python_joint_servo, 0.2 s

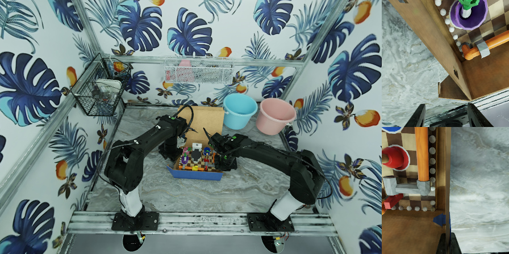R joints 44 96 70 -62 4 46, 225 -100 100, 5 -1 -100, -4 -100 1, 5. L joints -23 101 83 -80 0 7, 254 167 133, -13 8 -99, -58 -82 1, 49. Camera -135 84 854, 64 -2 -76, 0 -100 3
right.servo_j([0.773, 1.679, 1.226, -1.076, 0.065, 0.807])
right.gripper.move(0.005)
left.servo_j([-0.394, 1.769, 1.451, -1.391, 0.004, 0.131])
left.gripper.move(0.049)

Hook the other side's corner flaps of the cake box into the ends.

right.gripper.move(0.000)
left.servo_j([-0.416, 1.678, 1.400, -1.376, 0.013, -0.138])
left.gripper.move(0.050)
